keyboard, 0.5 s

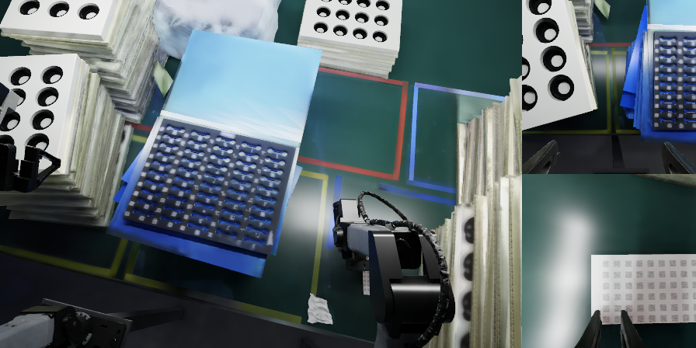R 289 923 109, 49 87 -7, -8 -3 -100, 20. L -380 488 213, 12 88 45, 97 -2 -23, 93. Camera 943, 0 93 35, 100 0 0

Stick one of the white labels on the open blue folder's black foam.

R> d1 f3 x1
